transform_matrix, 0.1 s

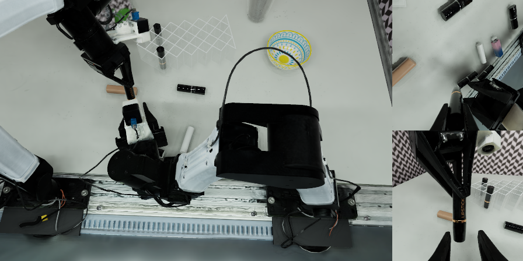R 175 100 93, 95 28 -13, 29 -96 1, 35. L 226 120 133, -27 -41 -87, -56 -67 49, 19. Camera -118 -41 699, 38 1 -92, 4 -100 1
right matrix: 0.119 0.289 0.950 0.175 0.049 -0.957 0.285 0.100 0.992 0.013 -0.128 0.093; gripper: 0.035
left matrix: 0.782 -0.562 -0.268 0.226 -0.621 -0.669 -0.408 0.120 0.050 0.485 -0.873 0.133; gripper: 0.019

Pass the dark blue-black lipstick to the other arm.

right matrix: 0.278 0.324 0.904 0.175 0.078 -0.946 0.315 0.062 0.957 -0.017 -0.288 0.101; gripper: 0.036
left matrix: 0.744 -0.642 -0.183 0.254 -0.656 -0.650 -0.384 0.103 0.128 0.406 -0.905 0.141; gripper: 0.005
